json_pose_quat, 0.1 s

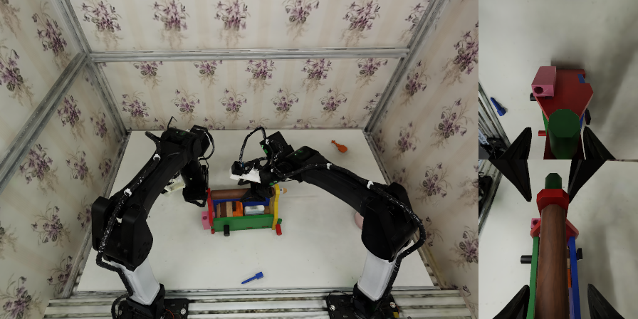R 305 38 175, -2 73 -69, 100 5 2, 58. L 286 165 177, -4 -13 -99, 100 4 -4, 53. Camera -149 59 875, 64 -2 -77, -2 -100 0
{"right": {"position": [0.305, 0.038, 0.175], "rotation": [0.278, -0.631, -0.668, -0.281], "gripper": 0.058}, "left": {"position": [0.286, 0.165, 0.177], "rotation": [0.030, 0.692, 0.719, -0.059], "gripper": 0.053}}

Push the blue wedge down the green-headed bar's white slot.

{"right": {"position": [0.300, 0.034, 0.172], "rotation": [0.282, -0.638, -0.666, -0.266], "gripper": 0.059}, "left": {"position": [0.291, 0.181, 0.176], "rotation": [0.015, 0.690, 0.724, -0.024]}}
